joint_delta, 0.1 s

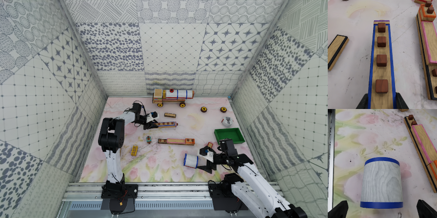R joints 9 44 22 -41 -44 -56, 148 -158 93, 19 74 -64, 97 -24 2, 87. L joints -8 119 80 -32 53 69, 407 106 70, 5 -83 -55, -100 -6 0, 31. Camera -112 59 894, 63 -1 -78, -1 -100 0

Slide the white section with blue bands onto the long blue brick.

R510503488523506514501 L500500500500500500469
